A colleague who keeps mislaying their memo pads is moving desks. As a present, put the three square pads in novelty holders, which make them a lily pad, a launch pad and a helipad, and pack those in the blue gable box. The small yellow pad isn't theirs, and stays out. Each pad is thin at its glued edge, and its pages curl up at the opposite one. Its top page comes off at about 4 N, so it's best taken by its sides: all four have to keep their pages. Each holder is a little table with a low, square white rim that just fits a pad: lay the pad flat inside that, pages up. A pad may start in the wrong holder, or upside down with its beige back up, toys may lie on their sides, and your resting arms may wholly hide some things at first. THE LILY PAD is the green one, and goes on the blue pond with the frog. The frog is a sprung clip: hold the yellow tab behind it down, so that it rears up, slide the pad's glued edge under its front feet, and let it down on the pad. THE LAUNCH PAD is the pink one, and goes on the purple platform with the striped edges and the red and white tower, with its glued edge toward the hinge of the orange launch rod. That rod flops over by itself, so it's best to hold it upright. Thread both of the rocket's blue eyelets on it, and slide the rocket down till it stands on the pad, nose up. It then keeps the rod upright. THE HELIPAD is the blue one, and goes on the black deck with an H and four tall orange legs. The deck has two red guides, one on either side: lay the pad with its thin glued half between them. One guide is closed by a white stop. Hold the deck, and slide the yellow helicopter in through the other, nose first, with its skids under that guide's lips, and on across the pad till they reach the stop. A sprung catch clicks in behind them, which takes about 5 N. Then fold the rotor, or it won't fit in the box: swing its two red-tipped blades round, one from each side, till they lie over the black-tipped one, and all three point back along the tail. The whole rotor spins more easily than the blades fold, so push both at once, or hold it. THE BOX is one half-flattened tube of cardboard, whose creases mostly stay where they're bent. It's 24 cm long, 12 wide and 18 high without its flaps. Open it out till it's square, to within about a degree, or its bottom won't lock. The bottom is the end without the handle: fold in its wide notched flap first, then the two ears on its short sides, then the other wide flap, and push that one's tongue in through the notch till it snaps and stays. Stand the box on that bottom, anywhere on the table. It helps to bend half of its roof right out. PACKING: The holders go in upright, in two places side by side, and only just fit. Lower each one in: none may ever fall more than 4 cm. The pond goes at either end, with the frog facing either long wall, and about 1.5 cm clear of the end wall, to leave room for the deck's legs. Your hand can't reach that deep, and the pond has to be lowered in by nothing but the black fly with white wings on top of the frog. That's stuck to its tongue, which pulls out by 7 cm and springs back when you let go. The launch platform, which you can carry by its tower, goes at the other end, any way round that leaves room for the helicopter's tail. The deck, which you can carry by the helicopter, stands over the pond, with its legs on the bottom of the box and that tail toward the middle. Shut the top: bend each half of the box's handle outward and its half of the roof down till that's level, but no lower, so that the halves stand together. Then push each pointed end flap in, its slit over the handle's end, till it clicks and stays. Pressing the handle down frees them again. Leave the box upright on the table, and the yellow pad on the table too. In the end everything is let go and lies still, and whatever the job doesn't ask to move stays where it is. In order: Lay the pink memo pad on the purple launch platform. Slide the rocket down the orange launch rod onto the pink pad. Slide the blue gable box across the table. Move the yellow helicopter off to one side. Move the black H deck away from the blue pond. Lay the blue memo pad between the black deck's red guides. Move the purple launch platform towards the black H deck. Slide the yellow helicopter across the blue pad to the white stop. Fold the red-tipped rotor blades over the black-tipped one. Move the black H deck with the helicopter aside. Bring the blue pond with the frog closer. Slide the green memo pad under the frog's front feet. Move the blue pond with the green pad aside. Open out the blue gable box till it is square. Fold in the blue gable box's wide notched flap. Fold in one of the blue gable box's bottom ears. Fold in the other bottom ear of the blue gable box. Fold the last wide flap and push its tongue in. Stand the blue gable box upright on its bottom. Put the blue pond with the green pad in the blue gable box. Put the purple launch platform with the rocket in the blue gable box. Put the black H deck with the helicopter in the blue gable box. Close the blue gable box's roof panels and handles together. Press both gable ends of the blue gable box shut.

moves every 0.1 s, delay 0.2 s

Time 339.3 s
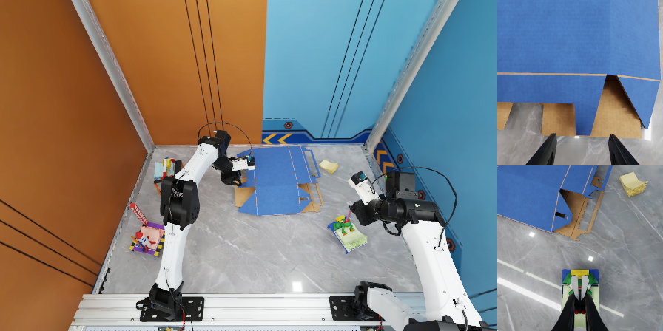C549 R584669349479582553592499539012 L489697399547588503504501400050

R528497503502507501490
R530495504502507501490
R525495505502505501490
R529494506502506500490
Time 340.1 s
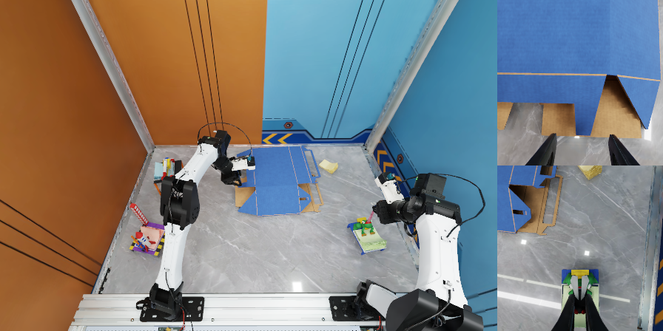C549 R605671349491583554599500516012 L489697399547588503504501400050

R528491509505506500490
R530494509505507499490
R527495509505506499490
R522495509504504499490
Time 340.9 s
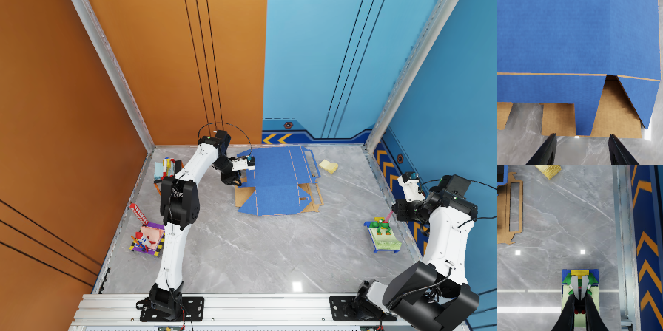C549 R621673351500583555600501500012 L489697399547588503504501400050

R501509503
R501505504503499499490
R501504504504499499490
R501504503503499499490
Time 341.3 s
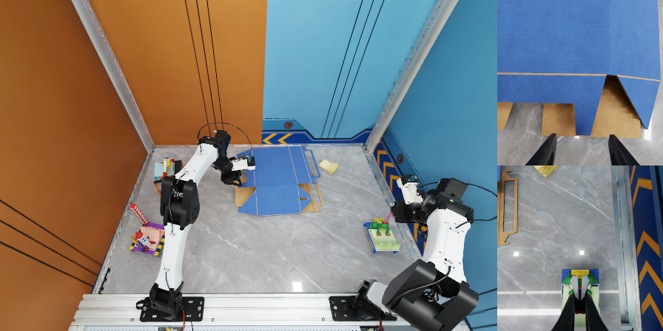C549 R622676351500583556600500499012 L489697399547588503504501400050

R500505502503499500490
R500504502503499499490
R500505502503499500490
R499503501503499500490
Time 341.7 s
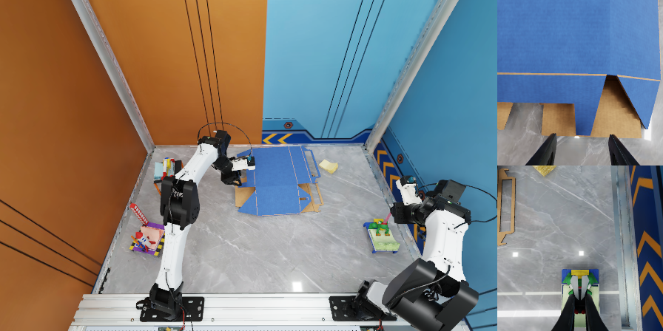C549 R622678352500583556600500499012 L489697399547588503504501400050

R500500501503499500490
R499498501503499500490
R499498502503499500490
R499498501
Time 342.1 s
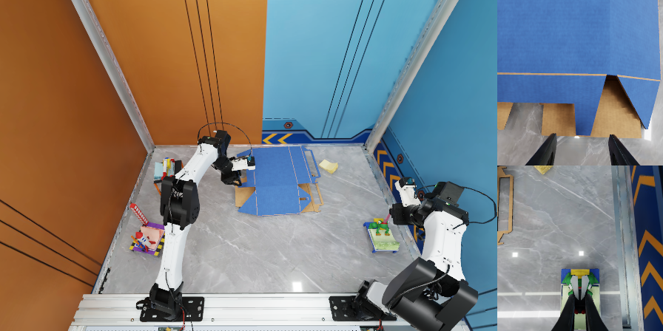C549 R622680352501583556600500499012 L489697399547588503504501400050

R499498501
R498498501
R498498501
R498498501
R498498501
R498498501
R499498501
R499499501
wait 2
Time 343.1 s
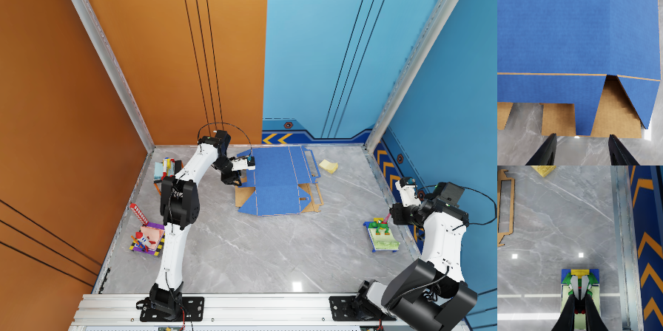C549 R622680352501582558600500499012 L489697399547588503504501400050

hold
R499499501500499500523 L502508500
R499499501500499500523 L504514500
R500499500500499500518 L504518499
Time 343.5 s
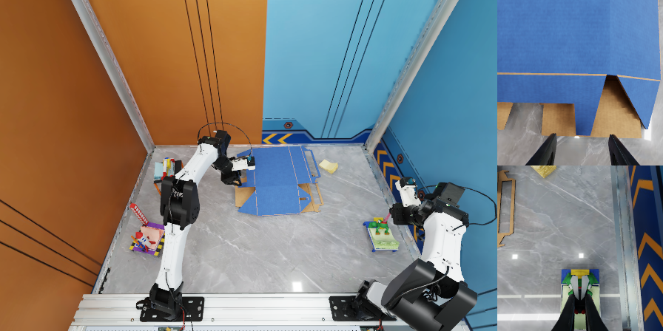C549 R622680352500582558600500499014 L489697399547588503504501400050

L504520499
L505517500
L506516500
L505512500
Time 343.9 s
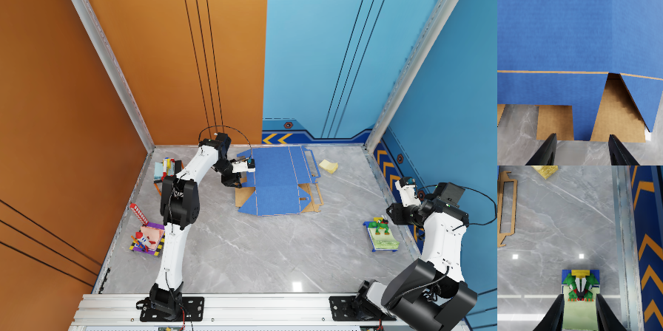C549 R622679352500581558600500500033 L489701399546589502504500400050

L505512500
L504513500
L504515499
L504515499
